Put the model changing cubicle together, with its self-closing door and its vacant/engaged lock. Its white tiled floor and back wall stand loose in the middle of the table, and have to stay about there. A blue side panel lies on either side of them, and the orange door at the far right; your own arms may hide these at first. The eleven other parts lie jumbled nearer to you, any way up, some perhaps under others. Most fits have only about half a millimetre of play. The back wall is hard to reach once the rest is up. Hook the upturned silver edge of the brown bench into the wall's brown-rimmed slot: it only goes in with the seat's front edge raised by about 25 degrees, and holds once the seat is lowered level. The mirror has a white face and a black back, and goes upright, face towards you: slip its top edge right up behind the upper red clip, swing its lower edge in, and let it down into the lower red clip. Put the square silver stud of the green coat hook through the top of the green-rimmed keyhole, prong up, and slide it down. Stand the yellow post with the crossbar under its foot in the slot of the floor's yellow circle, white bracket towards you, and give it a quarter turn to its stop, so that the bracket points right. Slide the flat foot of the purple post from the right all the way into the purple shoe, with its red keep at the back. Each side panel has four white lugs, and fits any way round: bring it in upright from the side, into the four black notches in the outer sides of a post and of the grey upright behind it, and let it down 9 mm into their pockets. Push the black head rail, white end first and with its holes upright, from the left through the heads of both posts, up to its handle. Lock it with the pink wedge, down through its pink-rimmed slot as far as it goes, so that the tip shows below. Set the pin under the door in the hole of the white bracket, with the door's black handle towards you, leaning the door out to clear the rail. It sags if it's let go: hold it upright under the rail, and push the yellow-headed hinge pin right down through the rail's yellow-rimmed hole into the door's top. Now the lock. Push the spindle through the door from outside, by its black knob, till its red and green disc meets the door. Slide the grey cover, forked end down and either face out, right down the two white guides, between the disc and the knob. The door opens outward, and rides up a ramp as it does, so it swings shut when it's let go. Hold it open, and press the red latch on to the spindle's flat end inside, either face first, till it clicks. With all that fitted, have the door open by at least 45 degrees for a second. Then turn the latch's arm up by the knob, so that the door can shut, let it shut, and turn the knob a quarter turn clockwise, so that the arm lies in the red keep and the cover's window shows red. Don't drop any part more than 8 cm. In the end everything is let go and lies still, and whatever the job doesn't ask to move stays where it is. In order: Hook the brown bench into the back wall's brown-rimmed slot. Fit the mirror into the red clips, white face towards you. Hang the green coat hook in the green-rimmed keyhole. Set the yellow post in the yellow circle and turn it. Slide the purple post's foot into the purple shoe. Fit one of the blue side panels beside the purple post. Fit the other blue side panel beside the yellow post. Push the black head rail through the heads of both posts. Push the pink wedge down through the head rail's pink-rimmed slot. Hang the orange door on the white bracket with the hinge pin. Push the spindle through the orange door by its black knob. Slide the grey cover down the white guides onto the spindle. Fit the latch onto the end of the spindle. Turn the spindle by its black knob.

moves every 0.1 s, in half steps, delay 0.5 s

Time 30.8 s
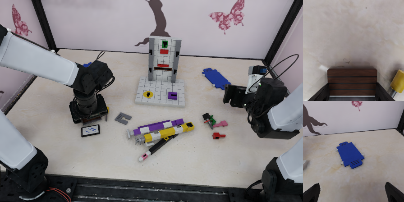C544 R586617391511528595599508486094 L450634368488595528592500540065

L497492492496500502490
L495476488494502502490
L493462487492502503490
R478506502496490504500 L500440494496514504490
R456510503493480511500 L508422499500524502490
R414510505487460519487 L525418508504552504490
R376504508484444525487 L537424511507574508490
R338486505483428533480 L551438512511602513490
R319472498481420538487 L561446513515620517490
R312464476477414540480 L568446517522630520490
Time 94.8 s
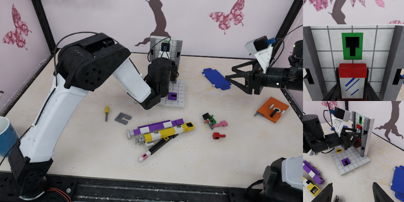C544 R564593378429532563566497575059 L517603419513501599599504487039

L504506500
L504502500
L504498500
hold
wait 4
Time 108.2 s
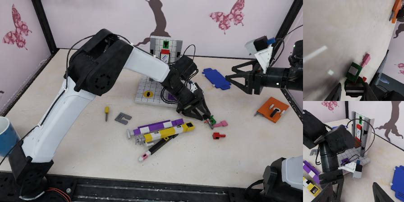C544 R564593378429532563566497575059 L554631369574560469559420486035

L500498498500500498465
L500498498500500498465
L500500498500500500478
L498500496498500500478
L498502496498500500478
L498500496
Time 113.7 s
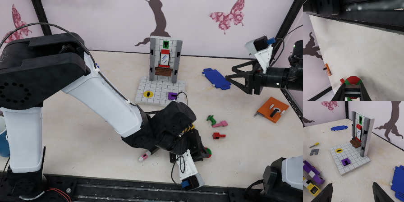C544 R564593378429532563566497575059 L543629325578562508437577508022

L507510512
L505510510
L505508512
L503508512
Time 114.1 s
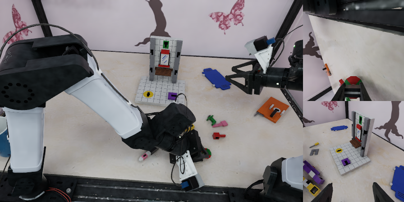C544 R564593378429532563566497575059 L543630325578562508437578508022

L503508510
L503508510
L501508510
L501508508
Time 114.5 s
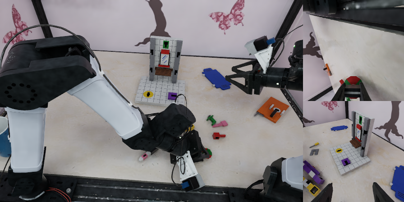C544 R564593378429532563566497575059 L544631325579561508438578509022

L498508504
L498506502
L496506500
L496506500
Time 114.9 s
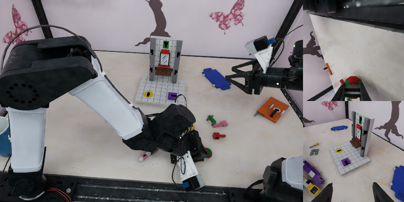C544 R564593378429532563566497575059 L544631325579560509439579509022

L498506500
L498506500
L498506498
L498506498
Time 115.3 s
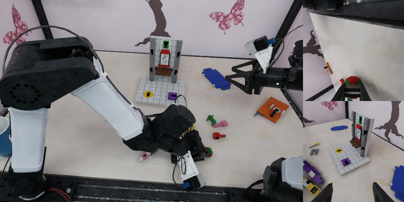C544 R564593378429532563566497575059 L544631326579560510439579509022

L498506498
L496506500
L496506500
L496504498500502502514
L498504498500502502514
L498504498500502502512
L502496498
L502496498
hold
L494492498
L488486499
L474476496
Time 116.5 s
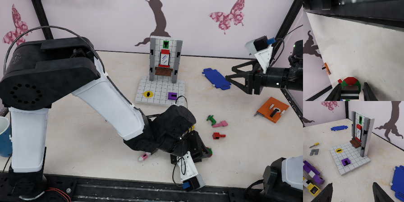C544 R564593378429532563566497575059 L544632326578561510438578509034

L459468493
L451454494500500496500
L456440499501498492500
L476440504501498488500
L496446504501500486500
L506458506501500486500
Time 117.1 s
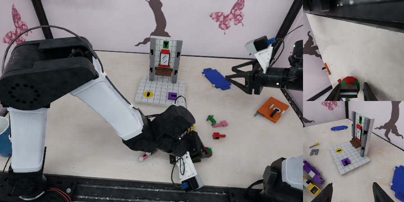C544 R564593378429532563566497575059 L542632325578562510437577510034

L508466503501500488500
L510464503501500486500
L510462503503500486500
L510464503503500486500
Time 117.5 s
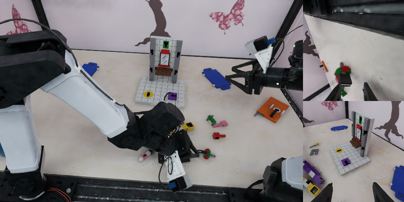C544 R564593378429532563566497575059 L534629324576565510435575509034

L510466503501500486500
L510476503501500490500
L506488502
L504498500
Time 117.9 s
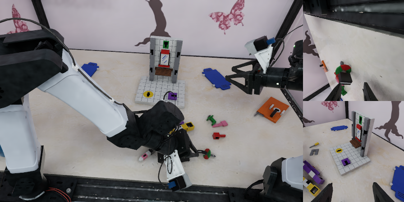C544 R564593378429532563566497575059 L534629324575565510434575508034

hold
hold
hold
hold
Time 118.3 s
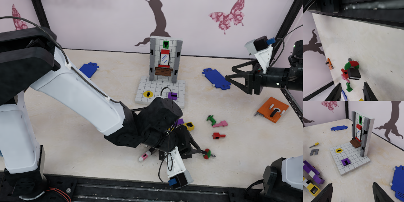C544 R564593378429532563566497575059 L535625325579561511438578509034

hold
R500524504484508495500 L493500509488496501500
R500548506465516489500 L483496517478490502500
R496586506436528475500 L464482549460476499505
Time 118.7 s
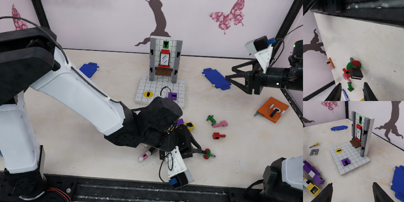C544 R564593378429532563566497575059 L535624325579560511439579510034

R490612505415534464500 L449468572446466498505
R493628492401540443500 L427450598433454493507
R500638478392546428500 L412444607423448492500
R511626461401546409500 L398440604417446486507
R524610448414542396500 L391438597414446481500
R530580446436532397500 L386434585414446475507
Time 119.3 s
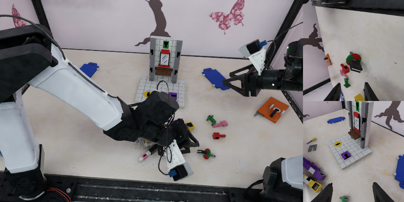C544 R563600378435547560570506571059 L533622331580560511440580497037

R532554451452524403500 L382432577413448469505
R526530468470514426500 L373434566413448463507
R517514483484506449500 L366434559412448457505
R517504489492504469500 L359438543414448450505
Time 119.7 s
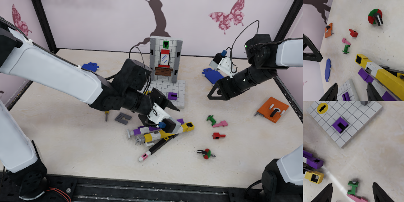C544 R558619374465587533582512556059 L519611352581557518456577454046

R517500491494504480500 L354442533418448446500
R513498493497504486500 L363454519426454448500
R510498495497502488500 L376468508434460449500
R508498497497500490500 L411486495451472462500
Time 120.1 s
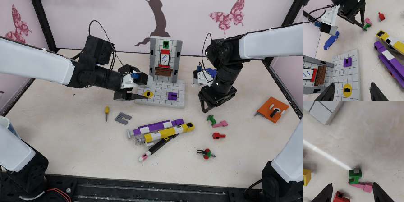C544 R558627368504599512585490551059 L497600370583550526491557418054

R506498498497500492500 L437498491464480473500
R504500496498500494500 L473502486477492484500
R504500496 L493506485483500489500
L501510486487502493500
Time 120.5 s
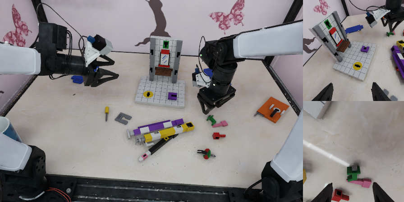C544 R560627367511599510586485550059 L471590381583538541533526409058

L503512486488502497500
L501512488490502497500
L501510488492502499500
L499508490494502498500
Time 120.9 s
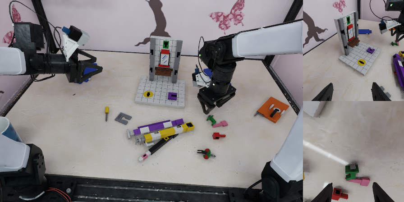C544 R560627367514599509585483550059 L460587382582533547547509412058

L500506494
L500504496
hold
hold
